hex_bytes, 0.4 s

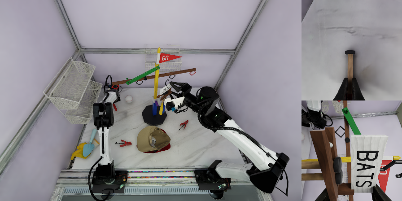R 108 456 456, -70 2 71, 5 -100 7, 57. L -328 864 707, -39 82 41, 87 18 46, 8. Camera 885, 1 77 64, 100 -1 0

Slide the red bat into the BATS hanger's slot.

8008008008008008007E28907FC7967F08347D7FFE
